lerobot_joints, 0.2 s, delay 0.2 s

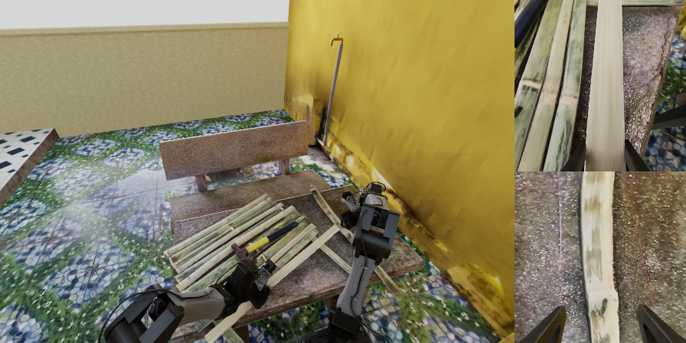R joints -43 111 86 -43 -17 -42, 363 -526 87, 45 -1 -89, 3 -100 3, 69. L joints -58 88 38 11 7 5, 197 -87 71, 30 -71 -64, -92 -39 -1, 32. Camera -226 77 901, 78 -23 -59, -29 -96 0
{"right_j1.pos": -42.9, "right_j2.pos": 111.3, "right_j3.pos": 85.7, "right_j4.pos": -43.0, "right_j5.pos": -17.0, "right_j6.pos": -42.4, "right_grip.pos": 75, "left_j1.pos": -57.7, "left_j2.pos": 88.2, "left_j3.pos": 37.8, "left_j4.pos": 10.9, "left_j5.pos": 7.3, "left_j6.pos": 5.3, "left_grip.pos": 35}

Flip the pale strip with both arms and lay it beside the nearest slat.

{"right_j1.pos": -43.2, "right_j2.pos": 111.7, "right_j3.pos": 85.2, "right_j4.pos": -44.3, "right_j5.pos": -18.1, "right_j6.pos": -43.2, "right_grip.pos": 75, "left_j1.pos": -57.7, "left_j2.pos": 88.2, "left_j3.pos": 37.8, "left_j4.pos": 10.9, "left_j5.pos": 7.2, "left_j6.pos": 5.3, "left_grip.pos": 0}
